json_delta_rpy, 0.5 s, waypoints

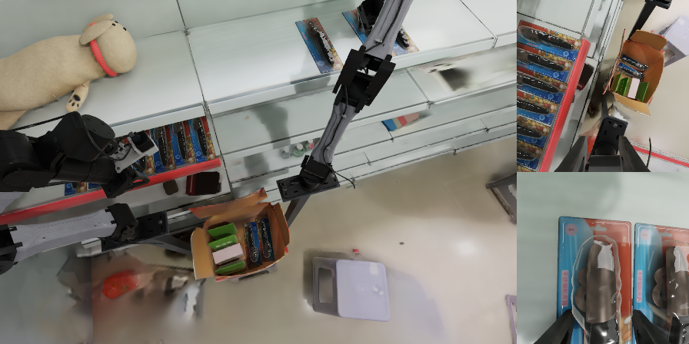R 340 -559 322, 46 -16 -87, 4 -98 20, 54. L 55 162 271, 15 -40 -90, -94 -34 0, 30. Camera -233 -52 816, 37 -10 -92, -27 -96 0

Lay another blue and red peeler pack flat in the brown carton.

{"right": {"position": {"x": -4.7, "y": 1.0, "z": 1.7}, "rotation": {"roll": -1.1, "pitch": 1.1, "yaw": -0.5}, "grip": 0.47}, "left": {"position": {"x": -0.2, "y": 0.3, "z": 0.1}}}
